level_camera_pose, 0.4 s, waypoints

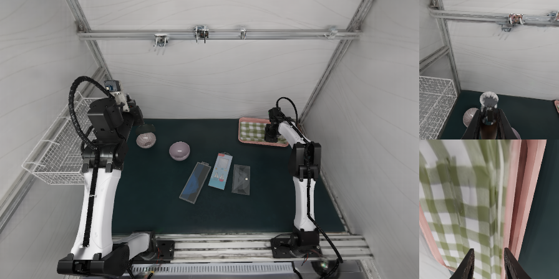R 351 833 700, 5 92 40, -11 40 -91, 33. L -270 403 487, -11 17 98, 99 -3 12, 18. Camera 886, 0 77 63, 100 0 0
R588708425505592540489540409033 L433601372489517598599497512018

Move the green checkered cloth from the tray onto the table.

R588716424505593536489537408023 L433601372489517598599497512000
